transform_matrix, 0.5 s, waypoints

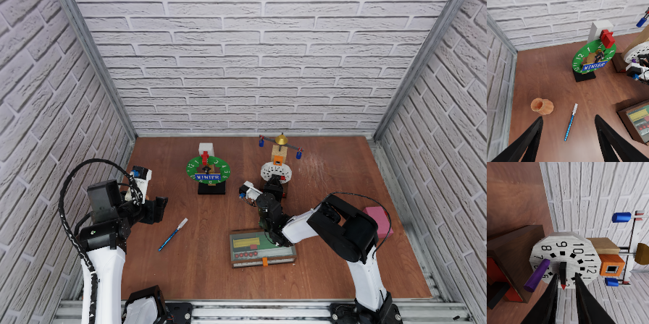R 422 -60 115, 98 -19 -12, 11 -6 99, 24. L 272 319 239, 76 -17 -63, -21 -98 2, 73. Camera -108 50 896, 62 0 -79, 0 -100 0
right matrix: 0.192 0.110 0.975 0.422 0.981 -0.056 -0.186 -0.060 0.035 0.992 -0.119 0.115; gripper: 0.024
left matrix: 0.618 -0.206 0.759 0.272 -0.118 -0.979 -0.169 0.319 0.777 0.015 -0.629 0.239; gripper: 0.073

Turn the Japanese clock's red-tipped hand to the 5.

right matrix: 0.203 0.120 0.972 0.421 0.979 -0.040 -0.199 -0.062 0.015 0.992 -0.126 0.110
left matrix: 0.618 -0.207 0.758 0.272 -0.118 -0.978 -0.170 0.319 0.777 0.015 -0.629 0.239; gripper: 0.072
